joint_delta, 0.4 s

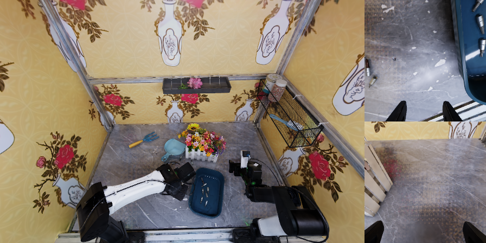R joints -1 84 14 43 -2 2, 350 -307 83, 90 1 -43, 0 -100 -3, 93. L joints -58 92 68 -58 -5 -27, 179 48 115, 15 -7 -99, -50 -87 -2, 42. Camera -104 13 892, 70 0 -71, -2 -100 -2

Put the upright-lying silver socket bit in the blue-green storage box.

L625403374545535667501
